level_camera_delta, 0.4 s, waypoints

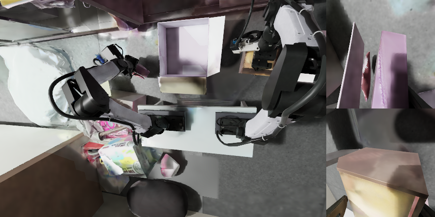R 148 755 5, -2 89 -46, 8 46 89, 92. L -447 845 -44, -25 97 -6, 38 15 91, 62. Camera 987, -29 91 -28, 95 30 0

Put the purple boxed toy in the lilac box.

R435447493508501499459 L483483517488500475460
